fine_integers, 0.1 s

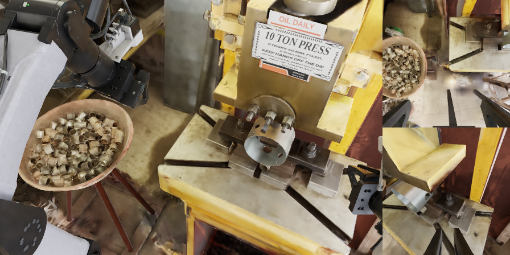R 381 -225 213, 78 50 -37, 51 -86 -10, 16. L 277 232 319, 48 -2 -88, -1 -100 2, 92. Camera -87 -100 757, 59 30 -76, 45 -89 0
38053,-22455,21314,-22654,-5381,-14885,1631,27700,23203,31860,30219,-18,7778,9200

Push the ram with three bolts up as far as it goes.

40341,-20459,21742,-18936,-7807,-16476,404,28042,23036,31965,30173,219,8362,9200
